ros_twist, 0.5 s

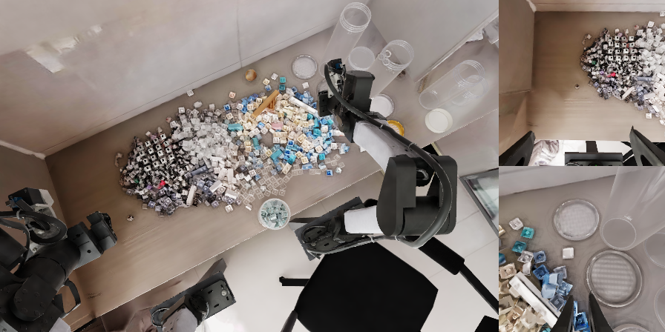R 373 -384 65, 67 -16 -72, -24 -97 -1, 13. L 270 278 306, 45 1 -89, 0 -100 -1, 92. Camera 141 -10 829, 18 -9 -98, -46 -89 0

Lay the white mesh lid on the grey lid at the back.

right_twist: {linear: {x: 0.040, y: -0.021, z: -0.044}, angular: {x: -0.01, y: -0.02, z: 0.00}}
right_gripper: {position: 0.012}
left_twist: {linear: {x: 0.000, y: 0.000, z: 0.000}, angular: {x: 0.00, y: 0.00, z: 0.00}}
left_gripper: {position: 0.092}
